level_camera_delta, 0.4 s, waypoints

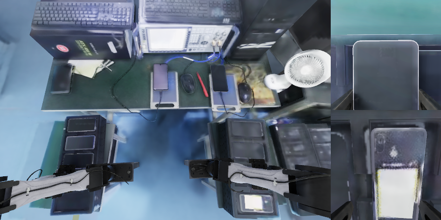R 478 823 -76, 25 97 3, -3 4 -100, 91. L -490 849 -101, -40 92 0, -4 -2 100, 80. Camera 997, 2 95 30, 100 -2 0

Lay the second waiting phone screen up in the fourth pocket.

R509509485497502500501 L507509485497501500487
